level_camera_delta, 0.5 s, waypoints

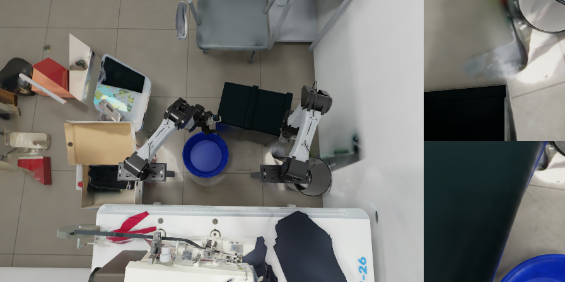R 22 1338 322, 77 64 5, 12 -6 -99, 89. L 447 1283 235, 38 93 -5, -32 8 -94, 0. Camera 1705, 0 99 16, 100 0 0

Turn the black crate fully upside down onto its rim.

R528468506505505494501 L504500494500495507500
